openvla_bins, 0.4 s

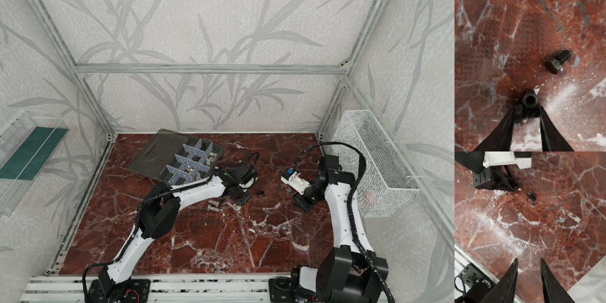R 248 178 805, -26 39 88, 72 -53 45, 31. L 64 195 971, 30 36 88, 70 55 -46, 34. Camera 888, 0 -64 -77

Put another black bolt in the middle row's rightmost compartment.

128 128 128 128 128 128 85 112 96 86 142 123 137 0
